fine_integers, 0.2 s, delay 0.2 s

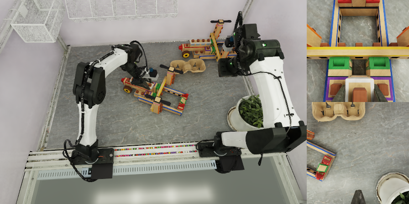R 265 -303 272, 41 0 -91, 0 -100 0, 0. L 336 15 94, -28 -58 -76, -90 43 0, 31. Camera -163 7 844, 47 -1 -88, -6 -100 -2
26473,-30289,27177,-30688,-1,-6549,0,33625,1530,9450,13406,-21117,4881,3109

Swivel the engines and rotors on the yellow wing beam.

26463,-30289,27172,-30688,-1,-6549,0,34318,2189,13673,14272,-20756,5065,0
